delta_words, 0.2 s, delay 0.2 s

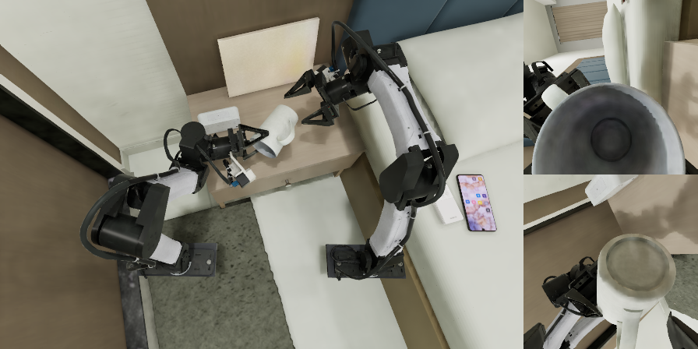R 94 635 398, -83 55 -9, 55 78 -30, 91. L 4 695 336, 97 5 22, -7 99 10, 84. Camera 881, 0 95 33, 100 0 0

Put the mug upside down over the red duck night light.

R near 1 tipaway 0 open 1 L up 6 near 1 tipaway 1 close 42
